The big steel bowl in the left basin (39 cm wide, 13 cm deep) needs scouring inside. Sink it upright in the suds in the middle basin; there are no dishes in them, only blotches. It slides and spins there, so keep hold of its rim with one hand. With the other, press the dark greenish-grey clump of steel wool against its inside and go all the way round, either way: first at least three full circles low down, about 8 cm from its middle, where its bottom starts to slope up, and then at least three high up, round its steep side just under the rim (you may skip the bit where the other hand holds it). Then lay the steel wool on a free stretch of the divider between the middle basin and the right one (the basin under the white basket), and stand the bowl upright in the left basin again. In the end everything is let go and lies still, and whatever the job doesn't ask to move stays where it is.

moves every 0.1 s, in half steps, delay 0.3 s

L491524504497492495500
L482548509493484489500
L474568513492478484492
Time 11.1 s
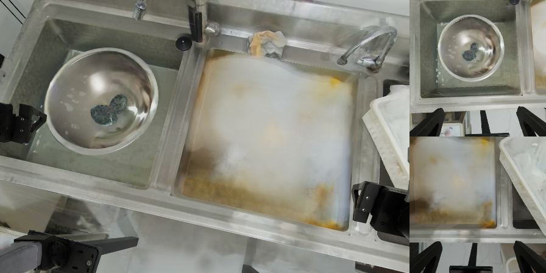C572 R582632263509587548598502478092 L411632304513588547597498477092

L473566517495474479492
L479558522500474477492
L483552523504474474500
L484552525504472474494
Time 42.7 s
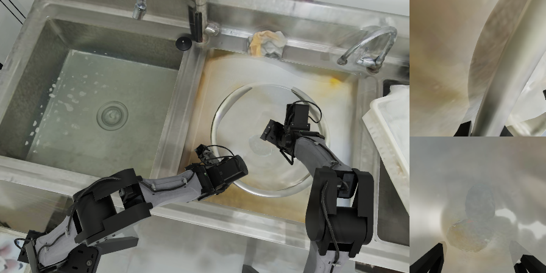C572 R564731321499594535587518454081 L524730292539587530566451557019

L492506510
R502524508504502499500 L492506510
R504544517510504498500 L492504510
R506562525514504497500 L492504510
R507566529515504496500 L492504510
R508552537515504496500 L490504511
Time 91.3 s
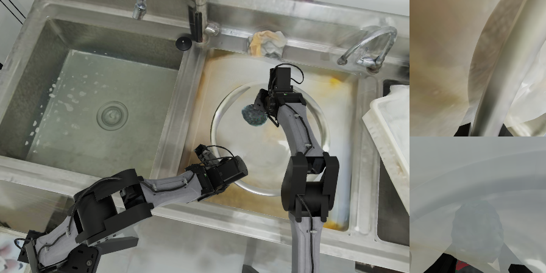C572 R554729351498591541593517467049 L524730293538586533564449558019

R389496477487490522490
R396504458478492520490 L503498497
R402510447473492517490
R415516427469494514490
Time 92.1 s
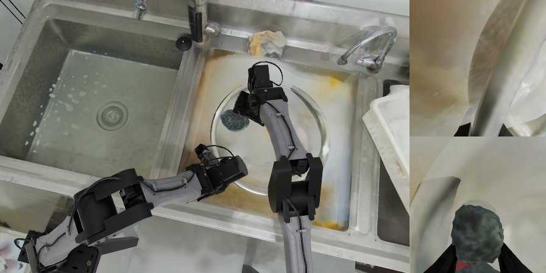C572 R536727345487595528591523467049 L524730293538586533565449557019

R452502386464494503490
R469496405472494503490
R481502412476494502490 L503498497
R492520411474496503490 L503498497
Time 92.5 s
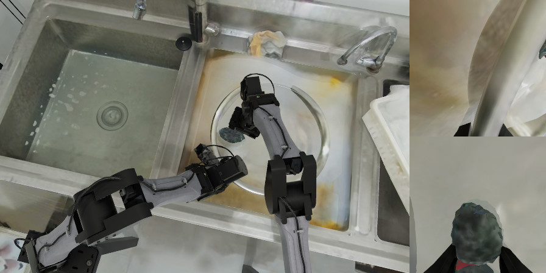C572 R533736329488599507592514463049 L523730293538586533565450557019

R506530418476496504490 L503500497
R517536421479496505490 L503500497
R521540420479494505490 L503500497
R527530427480494511490 L503500497
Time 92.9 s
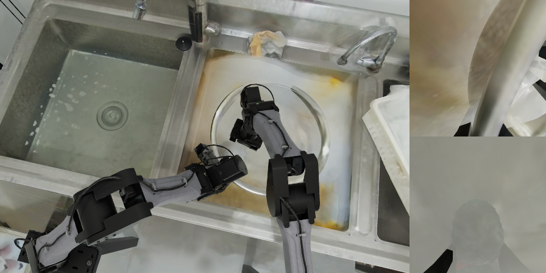C572 R535740318489599496592508461049 L523730293538586533565450556019

R532522430481494513490 L503500497
R542524421478494512490
R552514406472492505490
R560504396468490498490
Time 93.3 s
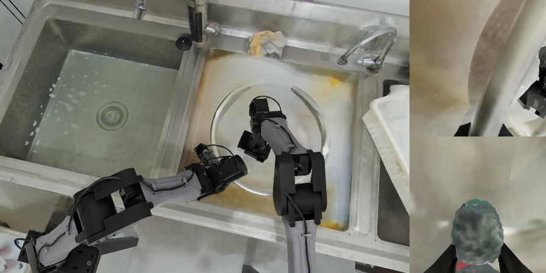C572 R541746309487598488591507459049 L523730293538586533566450556019

R559496392465488492490
R565462384463488485490
R573430374462486479490
R594414383465486470490
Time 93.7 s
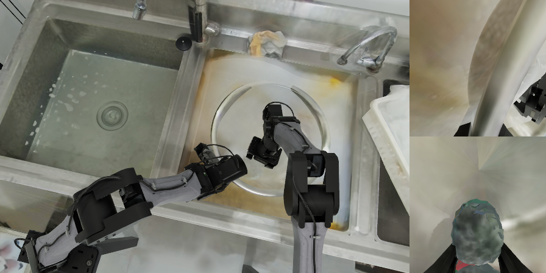C572 R548746303482597483591510459049 L523730293538586532566450556019

R609406402474484463490
R611428424478484462490
R609454443482484463490
R604474455485484465490
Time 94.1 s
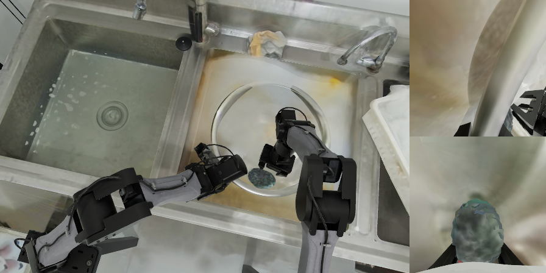C572 R558740294490597477592500460049 L523730293538586532566450555019

R600482472489484466490
R605482490495486464490
R610482503501488463490 L499500504
R605478525507494463490 L499500504
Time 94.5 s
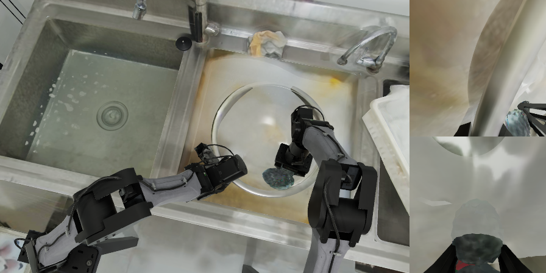C572 R571735294502598480592490461049 L524730293539587532567450555019

R599476539511502464490 L497502505
R591476543512506466490 L497500505
R579480550517516469490 L499500504
R561486554519526470490 L497500505
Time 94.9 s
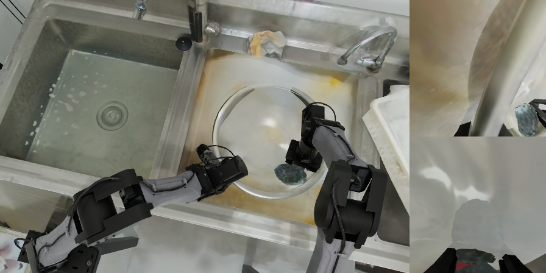C572 R582733299512598487591483461049 L524730292539587531567450555019

R549492564524536471490 L497500505
R549488576530542472490 L497502505
R542486584532536471490 L497502505
R538486591532528473490 L497502505
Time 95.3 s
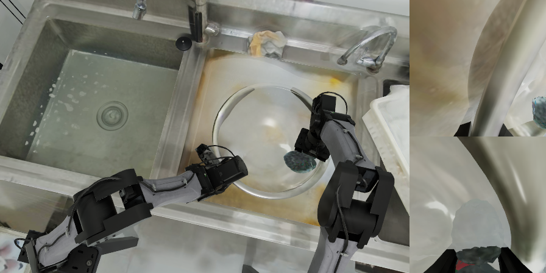C572 R589729307519598495587481455049 L524730292539587531567450555019

R538486600534522473490 L497502505
R529488604537518476490 L497502505
R523486608540514479490 L497500505
R517486613545512480490 L497500505
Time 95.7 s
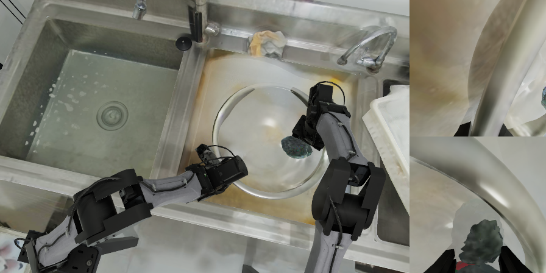C572 R589728318521598504580485442049 L524730292539587531567450555019

R503482623550508485490 L497502505
R492478630555506490490 L497502505
R482474633557506496490 L497500505
R471474627556504502490 L497502505
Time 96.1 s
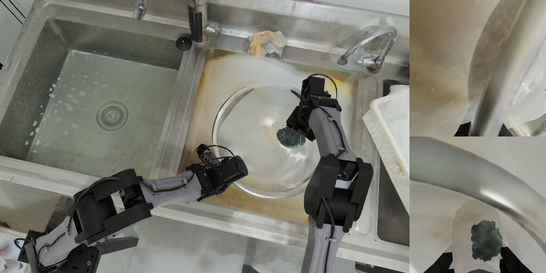C572 R585729329523597512579489439049 L524730292539587531567450555019

R458476624553502507490 L497502505
R447474625556500510490 L499502504
R435474618553498515490 L499502504
R426476608552496518490
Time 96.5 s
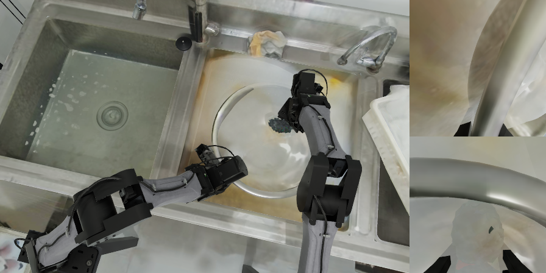C572 R580730338521595523579497439049 L524730292539587531567450555019

R419476603549494522490
R410476593545492523490
R400476584539492523490
R395476572533492525490
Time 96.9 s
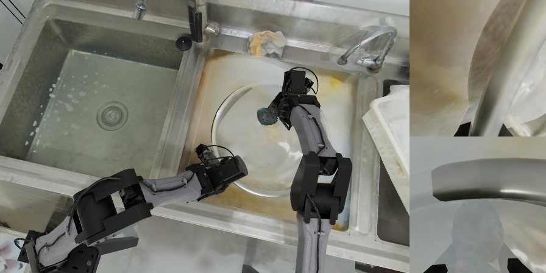C572 R569730346512593535579512440049 L523730293538587532566450556019

R392478555521492526490
R391480540512490524490
R389482524504490524490
R388488500495490522490
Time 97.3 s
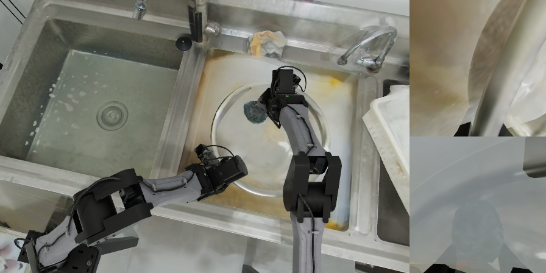C572 R557730351502591542579524444049 L523730293538587532566450557019

R389498477487490522490 L503500497
R397506462482492519490 L503500497
R405512442473494517490 L503500497
R404514423469494516490 L503500497
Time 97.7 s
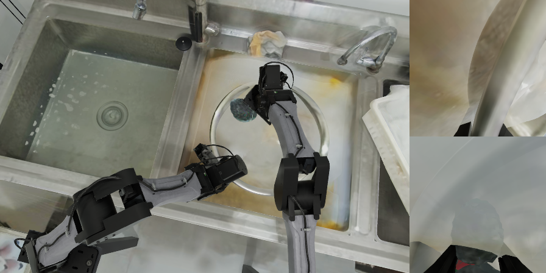C572 R545728352493592539579529445049 L523730293538587533565450557019

R405514413466494513490
R414510400463494509490
R425500391463492508490
R435486391464492505490
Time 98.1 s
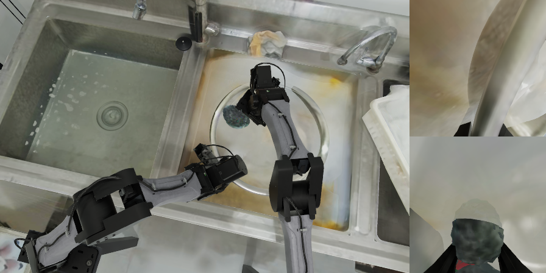C572 R539730344491596527578524442049 L523730293538587533565450557019

R452480401471494507490
R459480413476496510490
R468488424480496511490
R473492437482498511490
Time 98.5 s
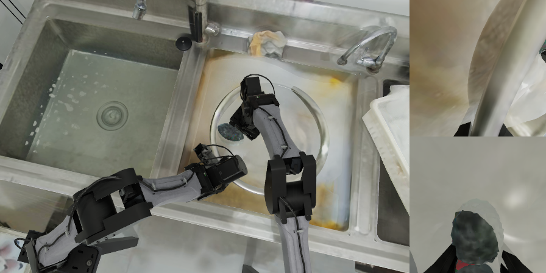C572 R535736329492599508579511439049 L523730293538587533565450557019

R474488455488498509490
R473482482493498506490
R473476499
R475474508499500502490
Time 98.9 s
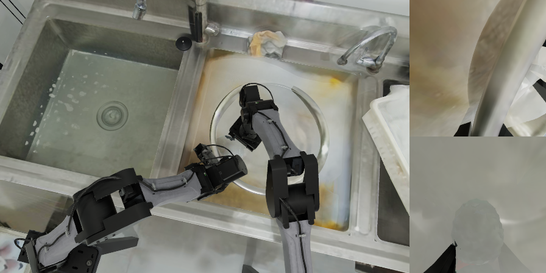C572 R534738319491600498579506439049 L523730293538587533565450557019

R478482510
R481500497492500500490
R483510492489502499490
R485516489489502497490
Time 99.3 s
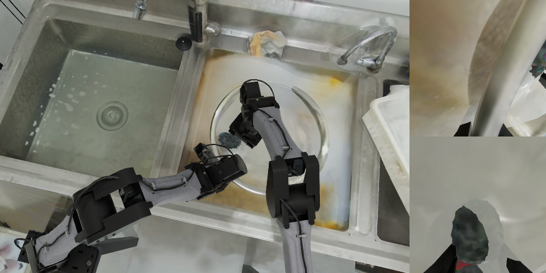C572 R534734322490600500579508439049 L523730294538587532566450557019

R486516487489502497490
R486516485491502496490
R485516483491502496490
R485516483493500498490
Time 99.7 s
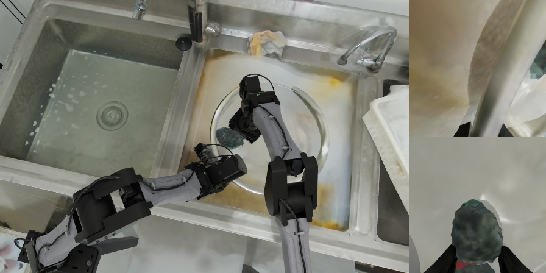C572 R534732325490600501578508439049 L523730294538587532566450557019

R485516483493500498490
R485516483493500498490
R485516483493500498490
R485516483493500498490
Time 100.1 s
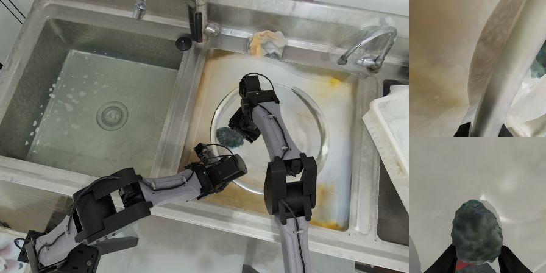C572 R534732325490600500578508438049 L523730294538587532566450557019

R485516483493500498490
R485516483493500498490
R486516485493500498490
R486514485493498498490
R489510488
R487506491
R488506493
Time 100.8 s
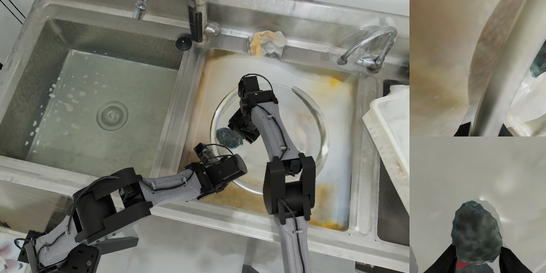C572 R534733325492600499578506437049 L523730294538587532566450557019

R486504493
R486504493
R488504493
R486504493
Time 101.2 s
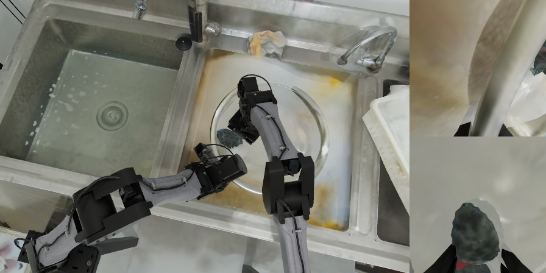C572 R534733324493600498578504437049 L523730294538587532566450557019

R488504493
R486504493
R486504493
R488504493
R486504493
R486504495
R488504493
R490522470493496506490
R494540446488496509490
R494540444488494511490
R487524448492492517490
R478514454495490522490
R476510456495488522490
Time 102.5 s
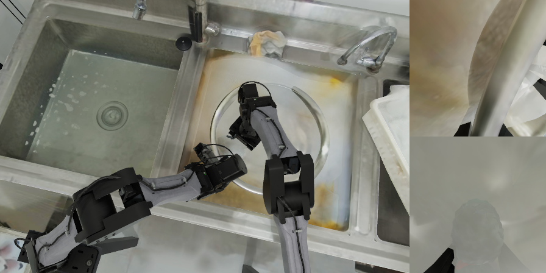C572 R536740318494599491577499436049 L523730294538587532566450557019

R494524446487490522490
R514538434480490520490
R530550422474492519490
R550546413470490512490
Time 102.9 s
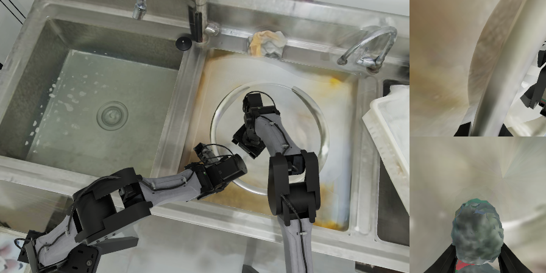C572 R537744313490599491576502435049 L523730294538587532566450557019

R570546404467492507490
R586548391461494502490
R589534374457494493490
R584518361457490486490
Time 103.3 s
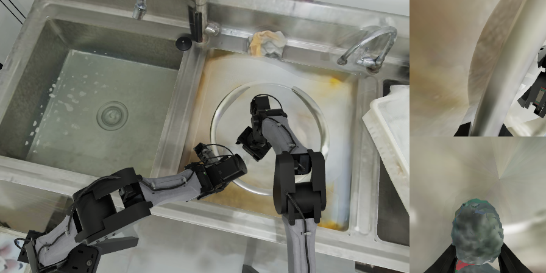C572 R539746311482598489577507437049 L523730294538587532566450557019

R578504354458488480490
R580482362461488475490
R582464376465488476490
R580444386467488475490
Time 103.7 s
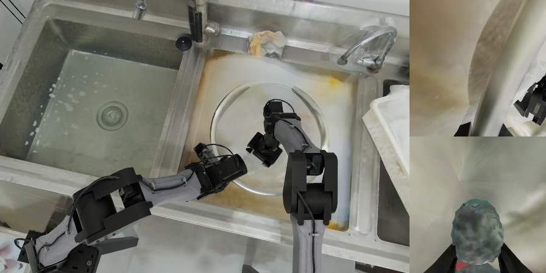C572 R548746304481597482578503438049 L523730294538587532566450557019

R594436401472488472490
R605430417477486469490
R607428425481486468490
R614440444486486469490 L497500505
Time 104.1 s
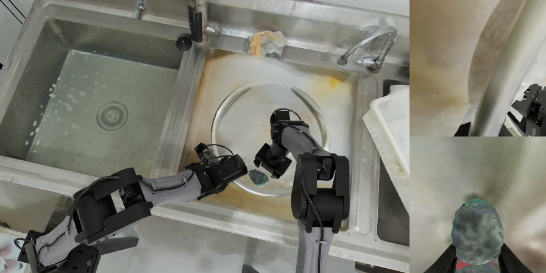C572 R555743293490596475579493439049 L523730293538587532566450556019

R615452464490488468490 L497502503
R616464478494488469490 L497500505
R614464500502496467490 L497500505
R617462522509504463490 L495500505500494500490
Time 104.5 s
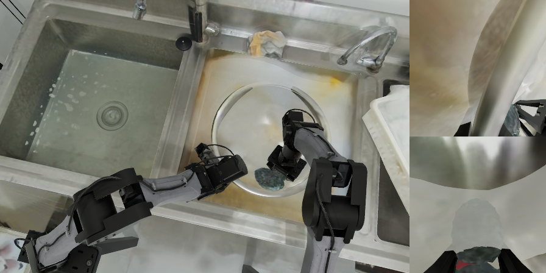C572 R567737291502597476578484440049 L523730293539587532567450555019

R608460528511508464490 L494500508500492500490
R604460542517520463490 L494500508500492500490
R593462548524530463490 L494500508500492500490
R583464565528536464490 L494500508500492500490
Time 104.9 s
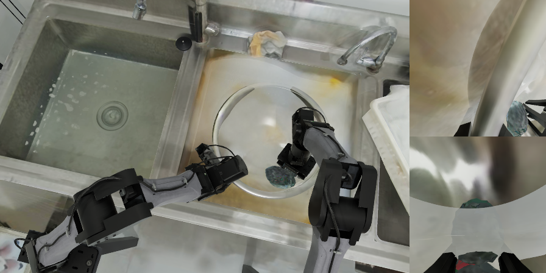C572 R577736293511597479577479439049 L524730292539587531567450554019

R580468579532540465490 L494500508500492500490
R575474592535532468490 L494492508500492500490
R564484589532524473490 L494484508502494500490
R557490585531518476490 L495478505501494498490
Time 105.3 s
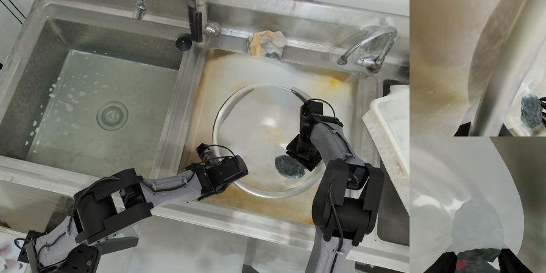C572 R585732302520597487567477429049 L524730292539587531567450554019

R549488593533512475490 L495478505501494498490
R542484601537508476490 L495478505501494498490
R541482611542506479490 L495478505502494500490
R531482614543506483490 L495478505502494500490
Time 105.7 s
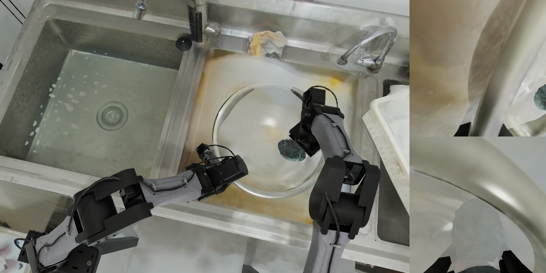C572 R587730315525597498559483421049 L524730292539587531567450555019

R519480615545504489490 L495480505501494498490
R512478621549504491490 L493480506501494498490
R499476618551502497490 L495480505502494500490
R488474621552500503490 L495480505
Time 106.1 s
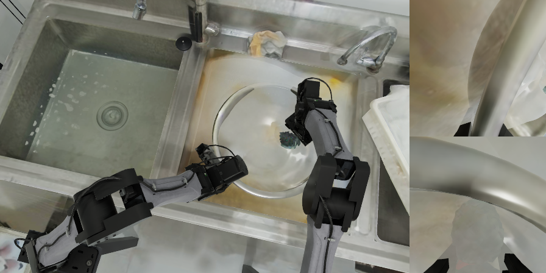C572 R585731326527596509559491419049 L524730292539587531567450555019

R477472621553500507490 L495480505
R466474616552498511490 L493480506
R457474612553496515490 L495480505
R451472614554496517490 L495480505
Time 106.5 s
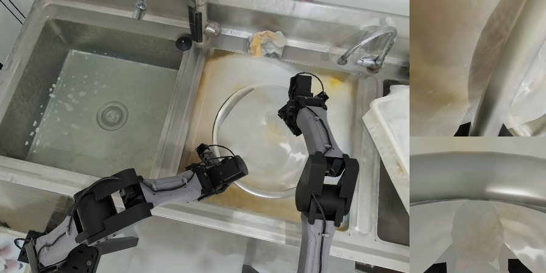C572 R580732337524594522560503420049 L524730292539587531567450555019

R440472604549494521490 L495480505
R434472595545492522490 L495480505
R426468591543492524490 L495478505
R420468576535492524490 L495480505
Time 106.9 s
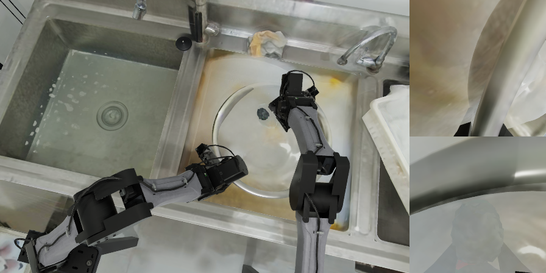C572 R571733346516592535560519422049 L524730292539587531567450555019

R416466565526492522490 L497480503
R415464555520492522490 L499480502
R415468530509492520490 L499480502
R410478504499492521490 L500480500
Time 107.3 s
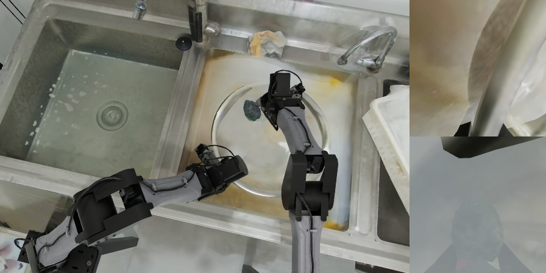C572 R558734351506591542560530426049 L524730293538587532566450556019

R404482489493492522490 L504480499501506498490
R404484473487492522490 L504480499503508497490
R408484462482492519490 L503480497503508497490
R411482453480492518490 L505480497503510497490
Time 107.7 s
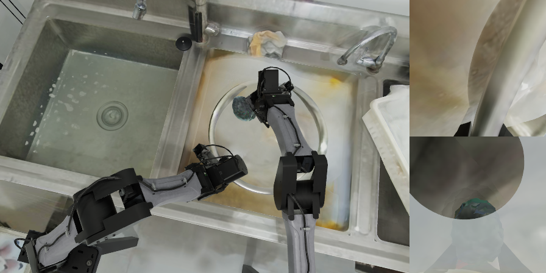C572 R548733352500592540560532427049 L523730294537587533564450559019

R419478442477492516490 L505480497503510497490
R427478432477494514490 L508480498503510497490
R436472426474494513490 L507480496503510497490
R439470416473492515490 L508480498503510497490
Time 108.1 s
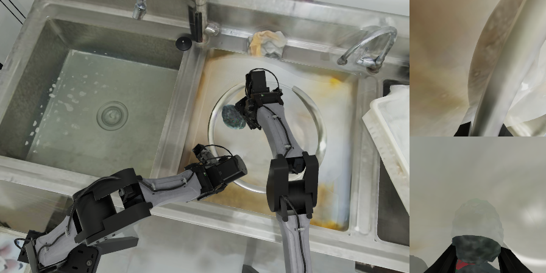C572 R539735343496596526560523423049 L522730294536587534563450560019

R445460415474492519490 L508480498503510497490
R452460411474492521490 L508480498503510497490
R463478410473494523490 L508480498503510497490
R472490416473496525490 L508480498501510498490
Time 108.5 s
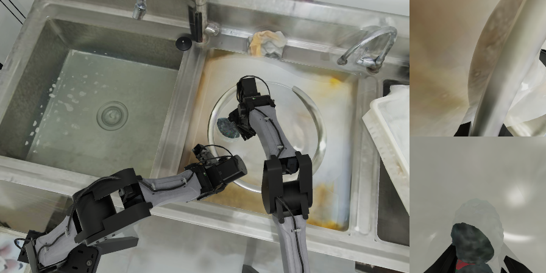C572 R534738331495599511560512421049 L522730294536587534563450560019

R477496425475496525490 L508480498503510497490
R505480447486488518490 L510482498503510497490
R529460470500480508490 L512482497503510497490
R547442490509476502490 L510480499503510497490
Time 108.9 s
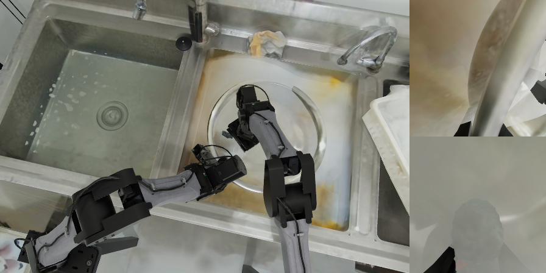C572 R533740319490599498558504419049 L522730294536587534563450560019

R559418505518476497490 L510480499501510498490
R568400516525476494490 L510480499501510498490
R577394517527478493490 L512482497501510498490
R579390517528480489490 L512480497501510498490
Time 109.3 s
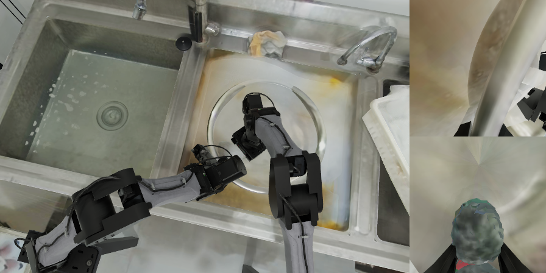C572 R536741311488599490563500422049 L522730294536587534563450560019

R575392510528482487490 L512480497501510498490
R568396501524482488490 L512480497501510498490
R567394497524482488490 L512480497501510498490
R572394498523484486490 L512480497501510498490
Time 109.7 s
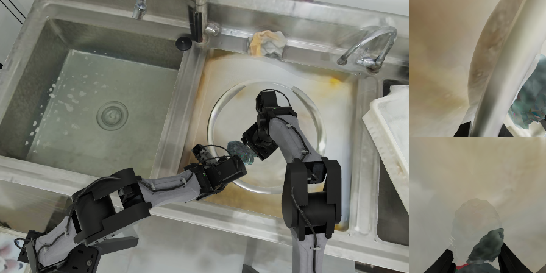C572 R544730310489599496569505428049 L522730294536587534563450559019

R570396492523484486490 L512482497501508498490
R574398489521484484490 L512484497501506498490
R574398481521484484490 L514484497501504496490
R573402479519484485490 L514486497501504496490
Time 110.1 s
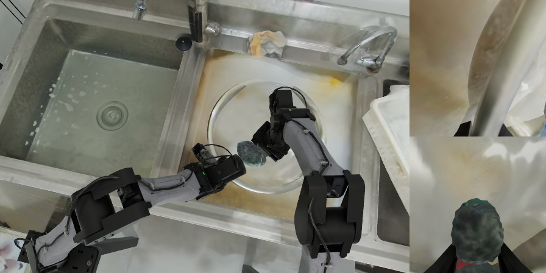C572 R550718308492600502574507433049 L521730294536587534564451558019

R578408467516484483490 L514486497501504496490
R581414463516482483490 L514486497501504496490
R582422456514482484490 L514486497501502496490
R585428451513478484490 L514486497
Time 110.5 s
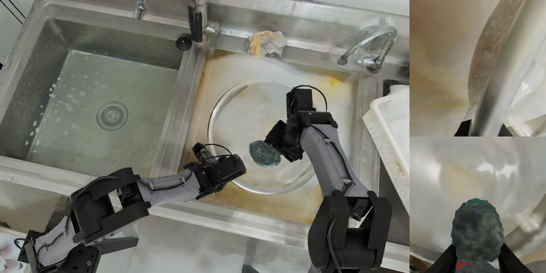C572 R558706306496599510578509438049 L521729294536587533565451557019

R586434449511474485490 L514486497500502494490
R583442446509472485490 L514486497
R584452439507470486490 L514486497
R583458435505468486490 L514486497
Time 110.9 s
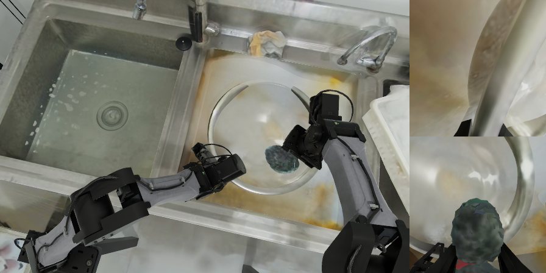C572 R568698300499599515582509444049 L521729294536587533566451557019

R579462436505470486490 L514486497
R577464437507468488490 L514486498
R574466436507468488490 L514488498
R571468438508468490490 L515488500
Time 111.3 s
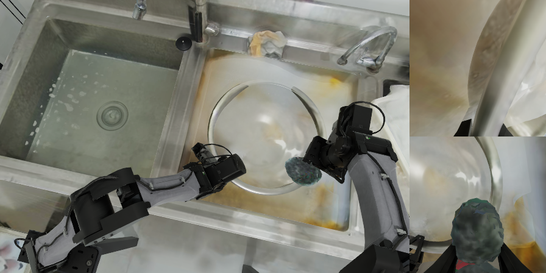C572 R580694292501599516588507453049 L521729294536587533566451557019

R571468440508468490490 L515488500
R569470441508466490490 L515488500
R565470440508466492490 L514488498
R565470438510466491490 L515488500
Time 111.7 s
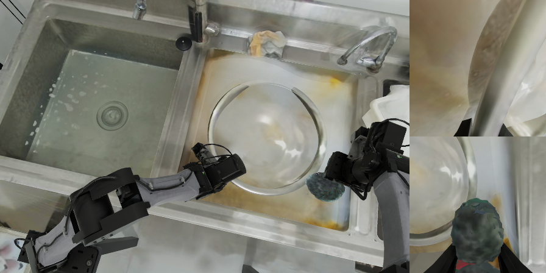C572 R592692283503599516593503462049 L521729294536587533566451557019

R563470438510466491490 L515488500
R559472439508466492490 L515488500
R553484447508466492490 L515488500
R542496454509470494490 L515488500
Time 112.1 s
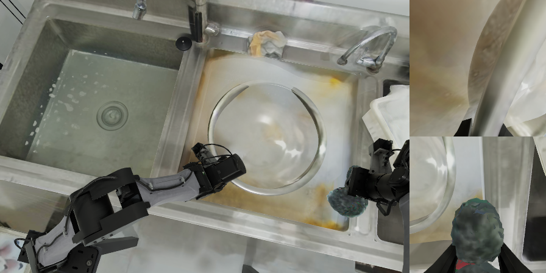C572 R604691273504599516596500473049 L521729294536587533566451557019

R531502461509472494490 L513488501
R525496475511478493490 L513488501
R516500492513484493490 L513488501
R513502501513488493490 L513488501
